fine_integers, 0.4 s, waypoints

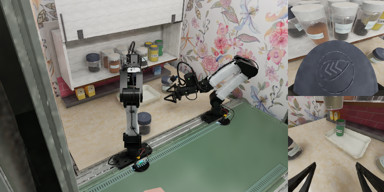R 222 -85 114, 68 62 -39, 68 -74 -1, 91. L 387 90 238, 83 -28 -49, -32 -95 0, 85. Camera -668 694 866, 69 -47 -54, -56 -83 0
22242,-8475,11421,-21699,-8399,-14330,9143,38733,8951,23761,25357,-4206,14923,8516

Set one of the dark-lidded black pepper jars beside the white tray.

19265,-1509,11463,-17430,-13307,-11214,9200,39615,20696,27085,26393,-2379,15259,6520
